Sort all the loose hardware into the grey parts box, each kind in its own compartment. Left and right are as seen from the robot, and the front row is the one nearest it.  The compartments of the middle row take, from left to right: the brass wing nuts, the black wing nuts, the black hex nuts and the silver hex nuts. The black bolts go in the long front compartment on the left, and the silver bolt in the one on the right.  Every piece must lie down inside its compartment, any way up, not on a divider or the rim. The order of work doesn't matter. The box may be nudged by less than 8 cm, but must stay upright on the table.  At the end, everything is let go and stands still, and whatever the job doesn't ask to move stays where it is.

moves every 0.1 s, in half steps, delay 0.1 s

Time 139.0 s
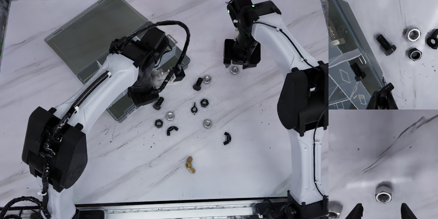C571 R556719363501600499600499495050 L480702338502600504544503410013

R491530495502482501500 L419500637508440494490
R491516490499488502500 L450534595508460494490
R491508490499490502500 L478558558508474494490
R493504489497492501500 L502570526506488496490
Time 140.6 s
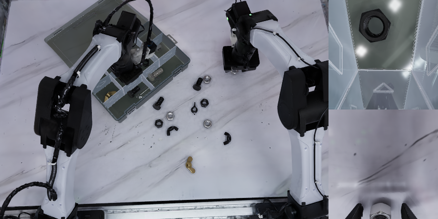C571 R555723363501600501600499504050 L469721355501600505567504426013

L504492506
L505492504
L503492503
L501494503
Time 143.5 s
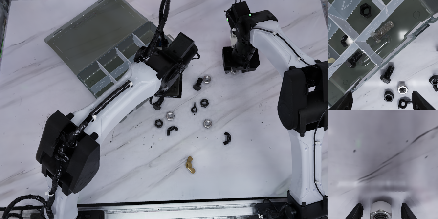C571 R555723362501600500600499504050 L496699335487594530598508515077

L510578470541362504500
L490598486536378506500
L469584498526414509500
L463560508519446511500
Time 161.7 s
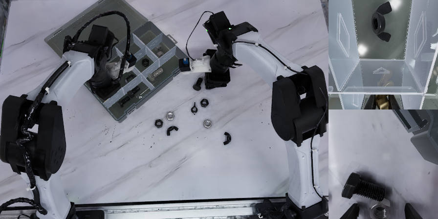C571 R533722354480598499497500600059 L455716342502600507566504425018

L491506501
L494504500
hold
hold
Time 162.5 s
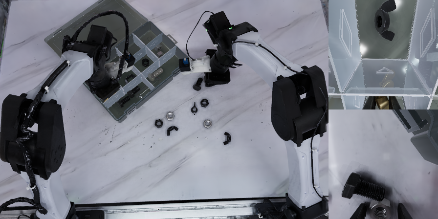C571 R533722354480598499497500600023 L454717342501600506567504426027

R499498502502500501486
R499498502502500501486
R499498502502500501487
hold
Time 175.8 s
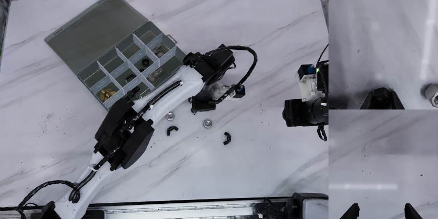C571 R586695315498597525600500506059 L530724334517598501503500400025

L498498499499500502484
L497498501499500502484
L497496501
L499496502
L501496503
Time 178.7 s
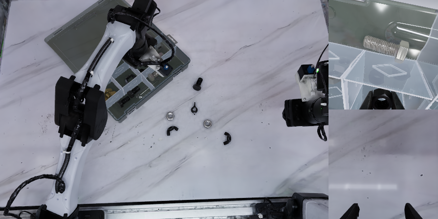C571 R586695315498597525600500506059 L482714367506599513439514422025

L498510499
L498508499
L499506497
L497506497
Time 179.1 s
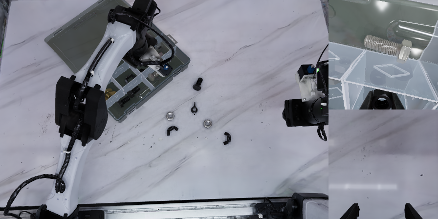C571 R586695315498597525600500506059 L482715367505599513438514422025

L499504496
L499502497
hold
hold
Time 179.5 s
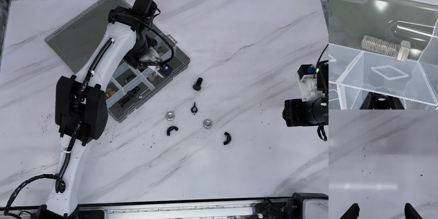C571 R586695315498597525600500506059 L482715367505599513438513422025

hold
L501500498500500500514
L501500498500500500506
hold
hold
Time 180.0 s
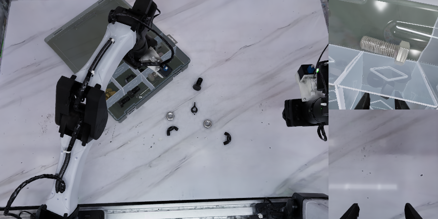C571 R586695315498597525600500506059 L482716367505599512438513422031

hold
hold
hold
L502462501
L500428500503500499500
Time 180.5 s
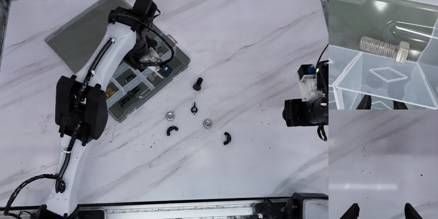C571 R586695315498597525600500506059 L482716367505599512438513422030

L520388486510498497500
L536370464513496494500
L569408416498492499529
L605430386489490501529
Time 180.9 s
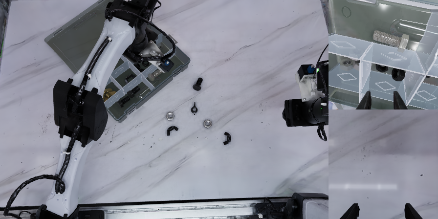C571 R586695315498597525600500506059 L487702363506599515439516422051

L626464368484488503516
L626492362482482504500
L615500369485476506500
L607504374486472504500
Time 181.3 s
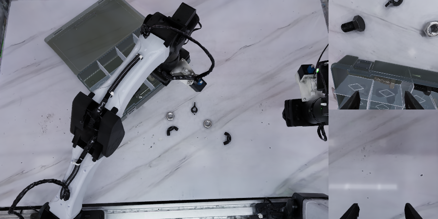C571 R586695315498597525600500506059 L508702344503600507439508421059

L609508381491472501500
L615518383492474499500
L604552403492476497500
L592584424492478497500
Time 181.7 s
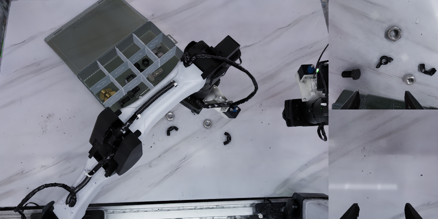C571 R586695315498597525600500506059 L526705324502600505445505417059

L555598458494480498500
L526598486496482499500
L505576498496486499500
L503554499496490499500
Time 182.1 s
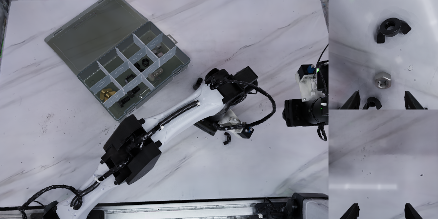C571 R586695315498597525600500506059 L531720318499600501450500414059

L506530502499494497500
L506516502
L504510499
L501508498
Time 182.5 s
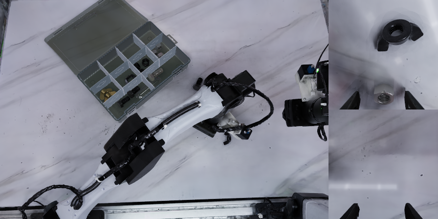C571 R586695315498597525600500506059 L532723318500600502451502413059

L499508496
L499508496
L499506497
L499506497
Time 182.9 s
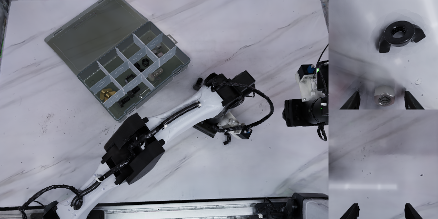C571 R586695315498597525600500506059 L532723318500600502452501412059

hold
hold
hold
hold
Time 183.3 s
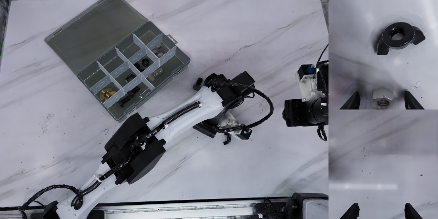C571 R586695315498597525600500506059 L532724318500600501452501412059

L500498500500500500460
L500498500500500500460
L500498500500500500468
L500498500500500500486
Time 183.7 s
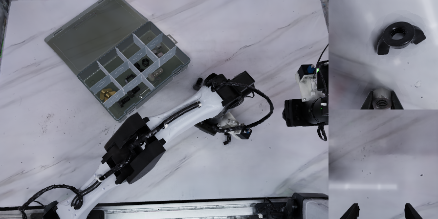C571 R586695315498597525600500506059 L532724318500600501452501412023

L500498500500500500486
L500498500500500500487
hold
hold
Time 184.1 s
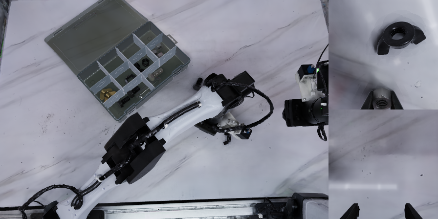C571 R586695315498597525600500506059 L532724318500600501452501412022

hold
L500496500
L500496500
L500464500
L500432500
L486394527506502496490
L470374555511504493490
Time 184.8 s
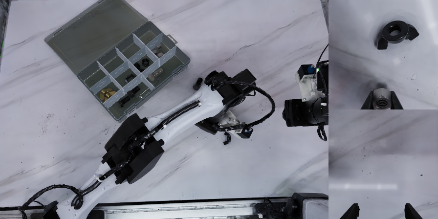C571 R586695315498597525600500506059 L533717319501600502452502412022

L438396595517508495490
L417414624523512495490
L407438641529518495490
L410438649535522491490
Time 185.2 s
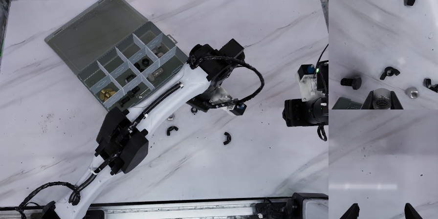C571 R586695315498597525600500506059 L518708339503600507453508412022

L423432655543526487490
L432426659550528485490
L436426662555526483490
L436426666557526482490
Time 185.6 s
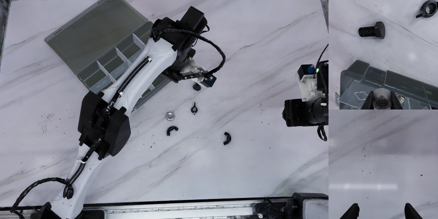C571 R586695315498597525600500506059 L503705362509597521448523418022

L452462644549524487490
L470496623537522490490
L500528578523520495490
L520558545511516498490
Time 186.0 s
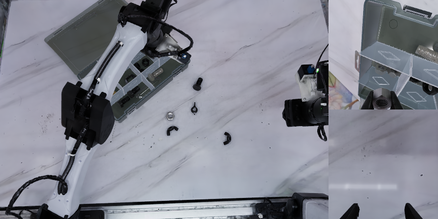C571 R586695315498597525600500506059 L494706377513593533446535424022

L528554522507514498490
L524534517508510496490
L523510514510508497490
L519502511508506496490
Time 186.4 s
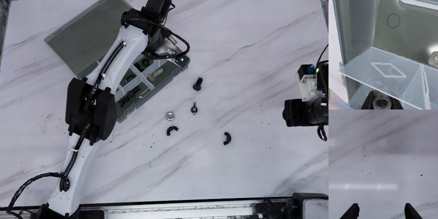C571 R586695315498597525600500506059 L495715379514594532443534425022

L518500510507506498490
L518500508507506498490
L518500508507506498490
L516498508507506498490
L514500507505506498490
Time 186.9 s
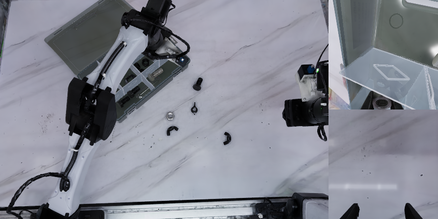C571 R586695315498597525600500506059 L495715380515593533442535426023

L511500504
L508498503
L504498501
hold
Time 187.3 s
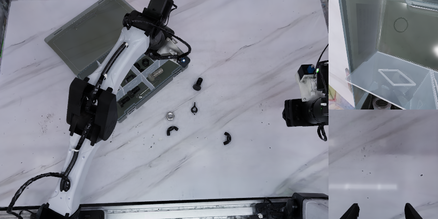C571 R586695315498597525600500506059 L497715380516593534441537428023

hold
hold
L498500499499498502514
L498500499499498502507
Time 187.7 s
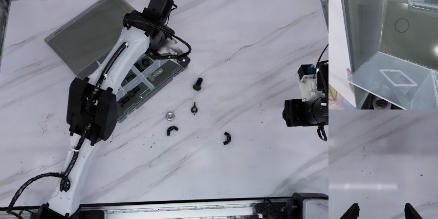C571 R586695315498597525600500506059 L497715380516593534441537428028

hold
hold
hold
hold
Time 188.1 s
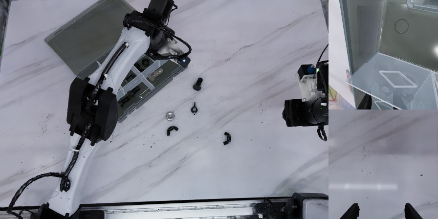C571 R586695315498597525600500506059 L497715380516593534441536428029

L497494501
L499454502507500498500
L499416504512500496500
L517376487511472481500
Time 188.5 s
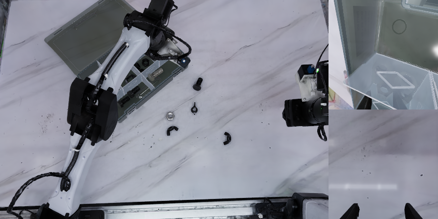C571 R586695315498597525600500506059 L497715379515593533441535427029

L535332472511444468500
L565346446502406456523
L585386426490382448523
L586446418477364445513
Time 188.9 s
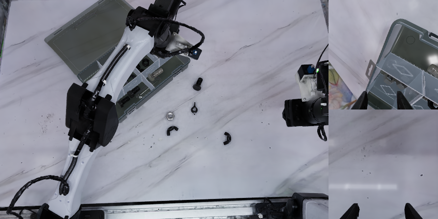C571 R586695315498597525600500506059 L506699373517591538472542413051

L572490419466354444500
L559512427464346445500
L556524435463340447500
L554558449464342452500
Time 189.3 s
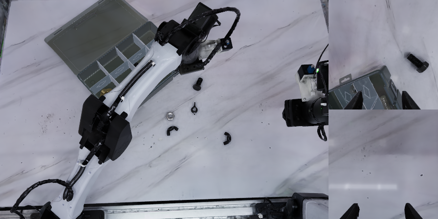C571 R586695315498597525600500506059 L520700358516593533541524412052

L553592457463344455500
L534606476471380469500
L516604497482416479500
L501574511494450487500
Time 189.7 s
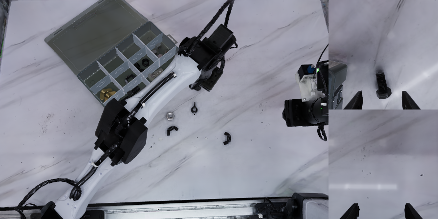C571 R586695315498597525600500506059 L528716350511596525586503449052

L492556516498470493500
L492532516499482496500
L492520516501488496500
L491512514501492498500
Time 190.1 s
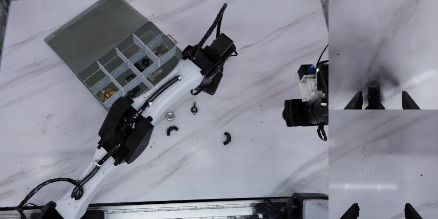C571 R586695315498597525600500506059 L528722351511596524591500459052

L489508513501494498500
L488508511
L488508511
L489508507
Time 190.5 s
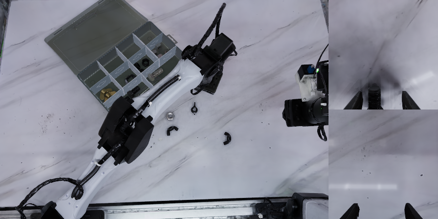C571 R586695315498597525600500506059 L528722352512596525592499460052

L492508504
L498504499
hold
hold
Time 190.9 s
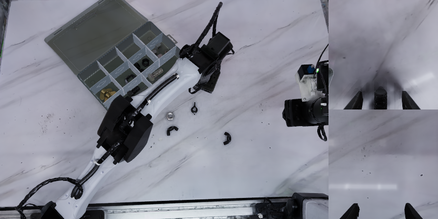C571 R586695315498597525600500506059 L527723352511596525592499462052

hold
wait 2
L501500498499500502460
L501500498499500502460
L501500498500500500466
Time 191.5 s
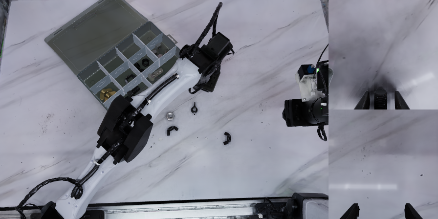C571 R586695315498597525600500506059 L527723352511596525592499462015

L501498498500500500485
L501498498500500500486
L501498498500500500486
hold
L500496500
L500496500
L500494500
L499464497
L498434495502500501490
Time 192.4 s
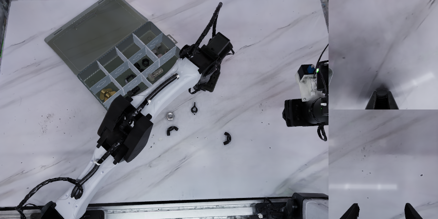C571 R586695315498597525600500506059 L526723352510596524592500462014

L484386492505508498490
L471350492508516494490
L418356480494528504490
L376364474485536512490
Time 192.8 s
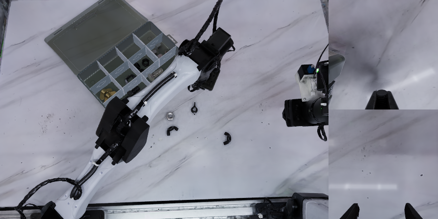C571 R586695315498597525600500506059 L523712350510597522590500457014

L337398469479542518490
L318436458474548521490
L321460449474552519490
L334464449478556514490
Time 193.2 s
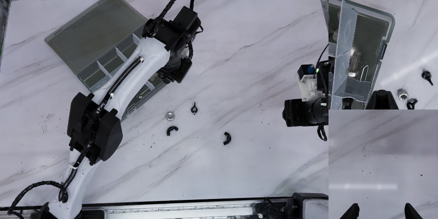C571 R586695315498597525600500506059 L495702346502600507583503444014

L383498470492550506490
L425530491500544500490
L469554498503532497490
L499560504506524494490
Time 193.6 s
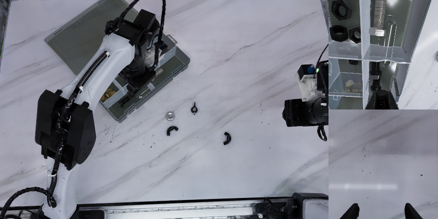C571 R586695315498597525600500506059 L477709341497600498572500430014

L509542503508516494490
L509528499506510496490
L510508501506508496490
L510496501504506495490
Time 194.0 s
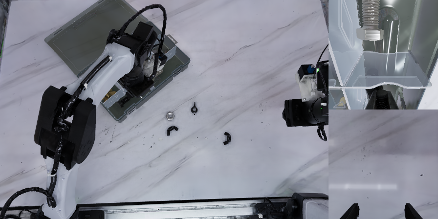C571 R586695315498597525600500506059 L477716341498600499569501428014

L508492501504506495490
L505490498501506496490
L506490496501506496490
L504490495501506498490
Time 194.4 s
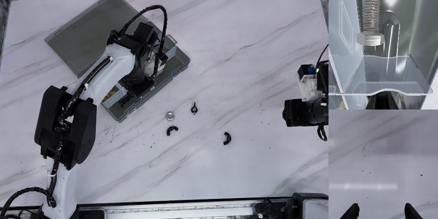C571 R586695315498597525600500506059 L477716342498600500568501427014

L504490495
L503490497
L503488497
L503488499
